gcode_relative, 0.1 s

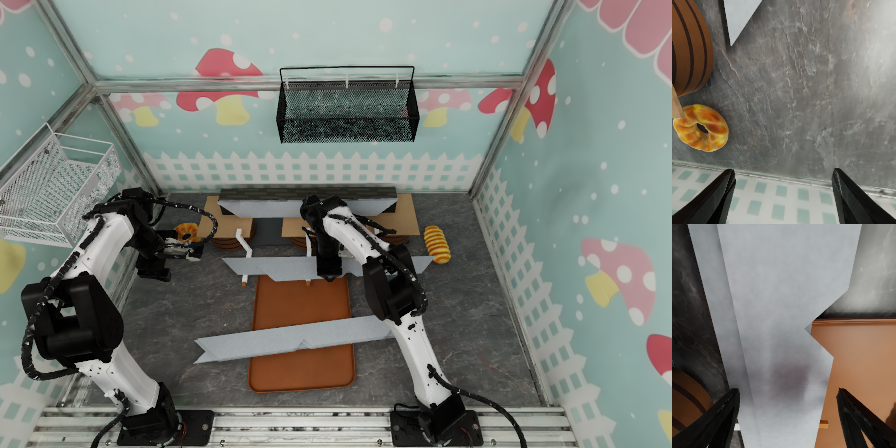R 399 -58 54, -1 -1 -100, -100 -7 1, 77. L 363 367 130, 15 0 -99, -99 -1 -15, 78. Camera -119 -75 894, 63 0 -78, 0 -100 0

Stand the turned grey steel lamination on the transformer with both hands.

T1 G91 G1 X-0.1 Y-3.2 Z10.9 A0.1 B-0.7 C1.2 S77.7
T2 G91 G1 X0.0 Y0.0 Z0.0 A0.0 B0.0 C0.0 S78.0
